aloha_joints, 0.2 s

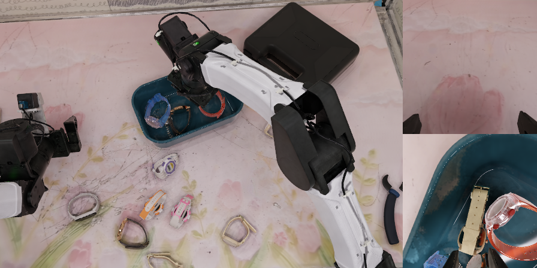R joints 35 134 115 -52 8 75, 446 -18 62, 32 6 -94, -62 -74 -26, 26. L joints -1 92 23 39 -2 -1, 380 304 61, 86 2 -52, 3 -100 1, 89. Camera -20 -24 813, 42 -1 -91, -6 -100 -2
[-0.016, 1.607, 0.403, 0.674, -0.038, -0.014, 1.00, 0.617, 2.338, 2.003, -0.915, 0.143, 1.316, 0.29]

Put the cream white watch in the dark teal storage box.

[-0.016, 1.607, 0.403, 0.674, -0.038, -0.014, 1.00, 0.620, 2.354, 1.996, -0.909, 0.153, 1.325, 0.31]
